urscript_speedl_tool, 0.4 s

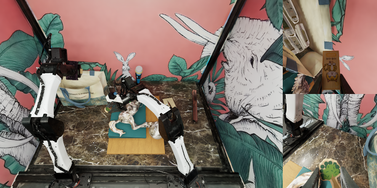R -180 680 450, -86 37 -35, -41 -9 91, 34. L -364 568 646, 9 68 72, 5 -73 68, 28. Camera 900, 0 77 64, 100 -1 0

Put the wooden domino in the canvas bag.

speedl(in_tool([0.000, -0.001, 0.000, 0.00, 0.00, 0.00]), a=5) # right
rq_move(255) # right
speedl(in_tool([0.033, -0.031, 0.136, 0.20, 0.13, -0.30]), a=5) # left
rq_move(255) # left
